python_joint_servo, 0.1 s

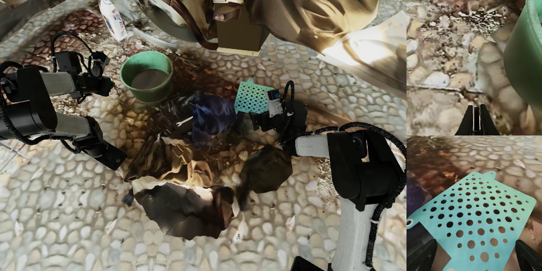R joints 36 135 71 36 -15 -7, 442 -26 12, 54 71 -45, 79 -61 0, 94. L joints 45 64 18 -5 24 26, 231 535 54, 69 11 -71, 18 -98 1, 9. Camera -86 -83 718, 40 25 -88, 50 -86 -2
right.servo_j([0.627, 2.353, 1.236, 0.636, -0.258, -0.128])
right.gripper.move(0.094)
left.servo_j([0.785, 1.115, 0.312, -0.096, 0.420, 0.457])
left.gripper.move(0.009)

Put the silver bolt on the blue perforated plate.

right.servo_j([0.644, 2.380, 1.251, 0.555, -0.255, -0.122])
left.gripper.move(0.007)
